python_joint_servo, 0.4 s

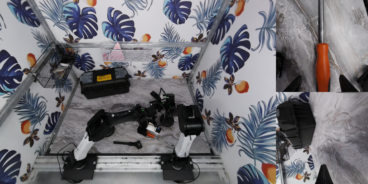R joints 3 106 45 25 -45 64, 415 -163 80, 54 73 -42, -27 -33 -91, 0. L joints -60 129 102 -54 15 54, 195 -123 40, -15 -25 -96, -90 43 3, 67. Camera -125 -60 894, 63 0 -78, 0 -100 0
right.servo_j([0.052, 1.853, 0.790, 0.442, -0.780, 1.125])
right.gripper.move(0.000)
left.servo_j([-1.051, 2.256, 1.780, -0.950, 0.266, 0.941])
left.gripper.move(0.067)

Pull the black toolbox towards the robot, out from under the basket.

left.servo_j([-0.918, 1.956, 1.535, -0.666, -0.120, 1.076])
left.gripper.move(0.092)
